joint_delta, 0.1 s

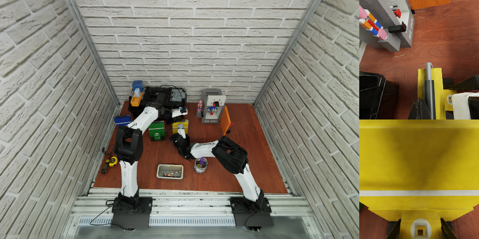R joints 53 128 75 16 41 27, 412 56 51, 88 7 -47, 9 -100 0, 40. L joints -16 118 100 -40 36 64, 458 63 166, 24 -69 -69, -96 -9 -25, 0. Camera -117 68 885, 62 0 -78, 0 -100 1

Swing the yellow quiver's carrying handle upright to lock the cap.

R500500500500500500494 L498507502500500501500
